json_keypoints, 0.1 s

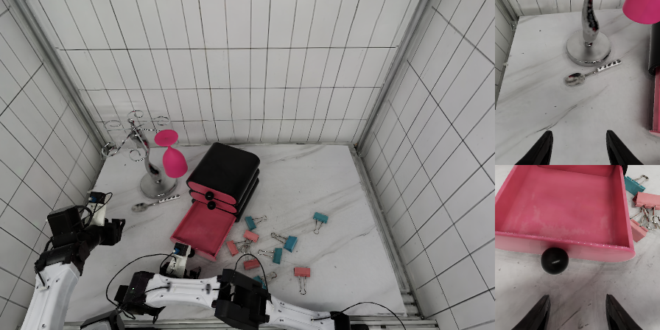R 189 121 45, 69 -31 -66, -34 -94 9, 54. L 294 349 156, 75 -7 -65, -9 -100 0, 54. Camera -115 -57 901, 65 -1 -76, -1 -100 0
{"right": {"points": [106.4, 158.0, 123.5, 201.4, 155.5, 41.5, 176.2, 86.0, 47.9]}, "left": {"points": [203.4, 357.3, 234.1, 290.5, 312.1, 155.7, 297.1, 386.1, 155.6]}}

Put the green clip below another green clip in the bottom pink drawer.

{"right": {"points": [104.3, 115.4, 161.8, 184.8, 115.3, 63.4, 143.9, 42.1, 65.8]}, "left": {"points": [203.4, 357.0, 234.0, 290.5, 311.5, 155.4, 297.0, 386.7, 155.3]}}
